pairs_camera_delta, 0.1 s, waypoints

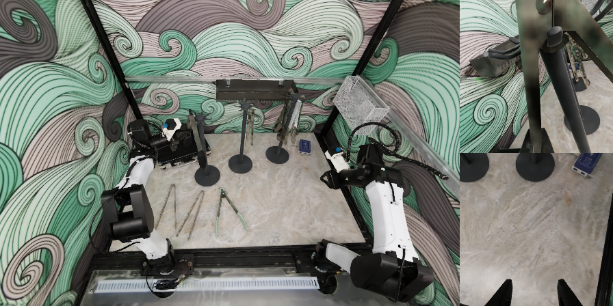R 390 97 744, -18 13 98, 96 -21 20, 43. L -177 -93 783, 82 -38 43, 50 84 -22, 6. Camera 865, 1 -65 -76

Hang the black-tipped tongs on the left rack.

R: position x=+0 y=+0 z=+1 rotation rx=-0.5 ry=+0.2 rz=+0.1 grip=+1 | L: position x=+0 y=+3 z=+8 rotation rx=-1.5 ry=-0.4 rz=-0.9 grip=-6
